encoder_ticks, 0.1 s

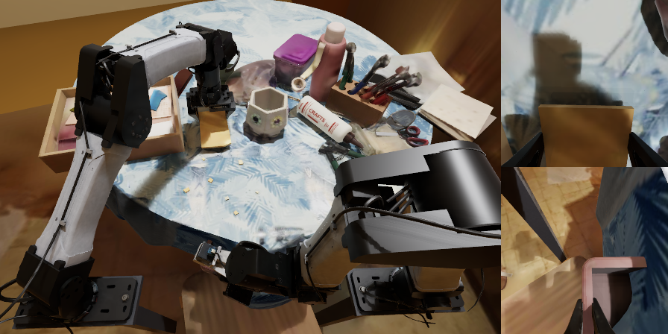R joints 86 115 28 42 11 11, 59 59 -48, 24 67 -70, 94 -33 0, 10. L joints -27 147 132 -69 -5 -35, 471 86 28, 14 4 -99, 14 -99 -1, 80. Camera -84 8 558, 57 -4 -82, -4 -100 2
3022,3358,2365,2521,2171,2168,10,1741,3715,3553,1260,1986,1646,80

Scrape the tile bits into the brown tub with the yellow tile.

3022,3358,2365,2521,2171,2168,0,1693,3593,3525,1261,1975,1676,39
